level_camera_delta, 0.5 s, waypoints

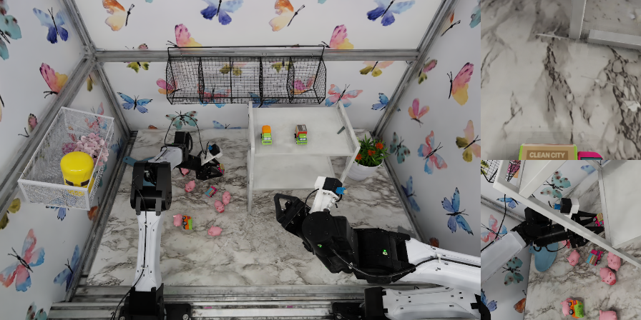R 108 547 319, -41 35 84, 67 74 2, 41. L -86 851 647, 81 57 16, 19 0 -98, 46. Camera 872, 0 77 63, 100 -1 0

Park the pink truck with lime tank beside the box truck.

R505513480498502523501 L518400467508499491495
